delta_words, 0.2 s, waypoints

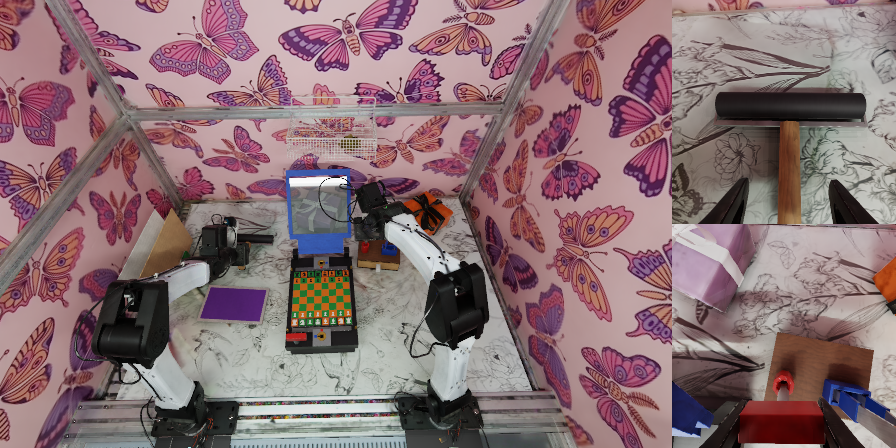R 93 727 552, -5 87 49, 100 1 9, 47. L -327 815 548, 3 71 70, 100 0 -5, 57. Camera 888, 0 78 63, 100 1 0

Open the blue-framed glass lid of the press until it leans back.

R right 1 down 16 away 3 tipaway 0 close 11 L right 0 tipaway 0 open 1
